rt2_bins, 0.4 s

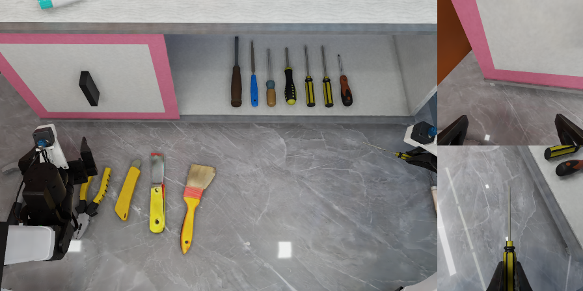R 334 -415 89, 33 54 -77, 92 -38 12, 13. L 361 339 84, 92 22 -34, 20 -98 -7, 96. Camera -1 -9 879, 42 1 -91, 0 -100 -1

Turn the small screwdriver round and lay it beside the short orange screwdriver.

0 128 128 128 128 127 128 255 128 128 128 128 128 128 0
